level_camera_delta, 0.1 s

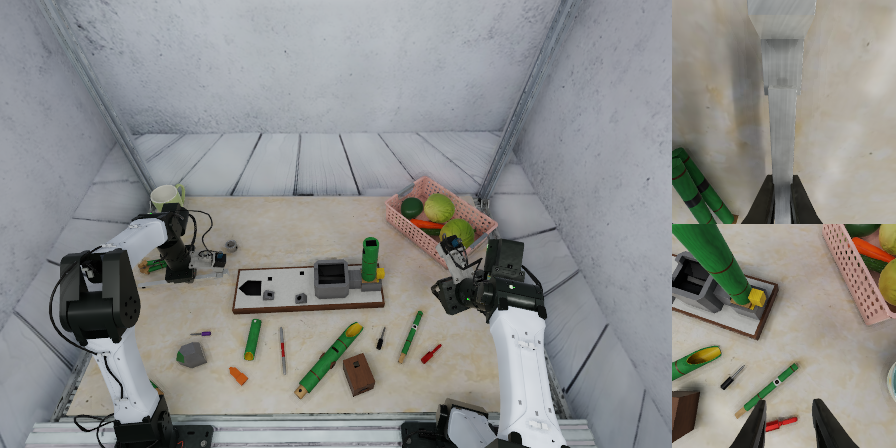R 233 680 394, -29 77 56, 92 7 38, 32. L -409 833 515, -5 100 5, 18 6 -98, 12. Camera 881, 0 76 65, 100 0 0

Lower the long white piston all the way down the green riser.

R463483504501482506501 L508462486513513508488
